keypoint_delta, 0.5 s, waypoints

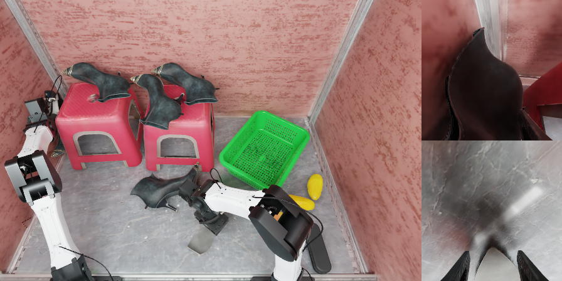R 17 869 319, 10 99 3, 75 -5 -66, 52. L -641 765 755, -22 53 82, 98 11 19, 54. Camera 891, 1 78 63, 100 -1 0

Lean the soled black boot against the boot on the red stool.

R500440500503500497497500503 L500505503504498503496498501
